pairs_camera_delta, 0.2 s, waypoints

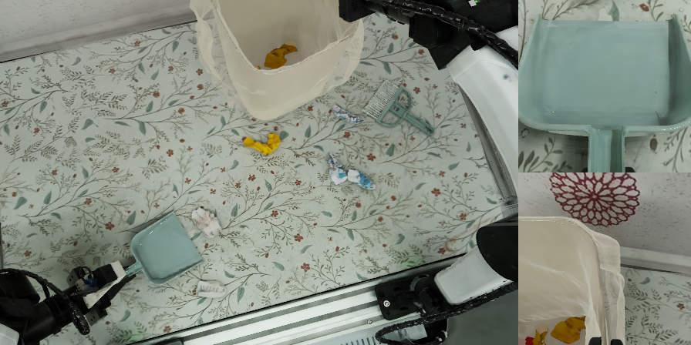R 132 -308 522, -38 -59 71, 90 -41 14, 2. L -271 208 673, 60 -26 75, 56 81 -17, 16. Camera 741, 1 -21 -98

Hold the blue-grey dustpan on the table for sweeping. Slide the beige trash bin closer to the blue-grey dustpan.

R: position x=-1 y=-1 z=+0 rotation rx=+0.0 ry=-0.2 rz=-0.2 grip=-2 | L: position x=+2 y=+1 z=-1 rotation rx=-0.3 ry=+0.7 rz=-0.2 grip=-16
